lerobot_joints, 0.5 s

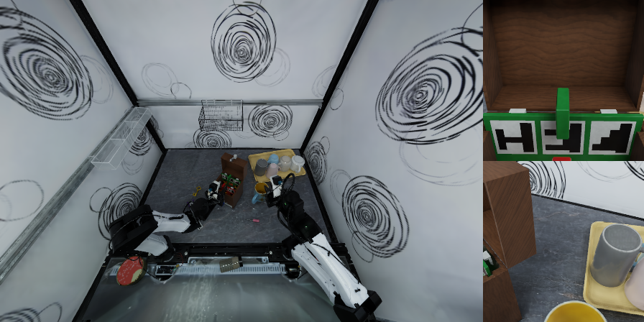R joints 27 31 35 -22 5 2, 241 -197 261, 88 35 -31, 37 -93 0, 30. L joints -53 85 21 60 -24 -1, 289 37 179, 87 -48 -6, -48 -88 0, 32. Camera -121 -57 892, 64 -1 -77, -1 -100 1
{"right_j1.pos": 27.4, "right_j2.pos": 30.8, "right_j3.pos": 34.6, "right_j4.pos": -22.2, "right_j5.pos": 5.0, "right_j6.pos": 2.1, "right_grip.pos": 32, "left_j1.pos": -52.6, "left_j2.pos": 85.4, "left_j3.pos": 21.3, "left_j4.pos": 60.1, "left_j5.pos": -24.2, "left_j6.pos": -1.3, "left_grip.pos": 34}

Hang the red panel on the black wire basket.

{"right_j1.pos": 27.4, "right_j2.pos": 30.8, "right_j3.pos": 34.6, "right_j4.pos": -22.2, "right_j5.pos": 5.0, "right_j6.pos": 2.1, "right_grip.pos": 32, "left_j1.pos": -52.6, "left_j2.pos": 85.5, "left_j3.pos": 21.4, "left_j4.pos": 60.1, "left_j5.pos": -24.2, "left_j6.pos": -1.3, "left_grip.pos": 17}
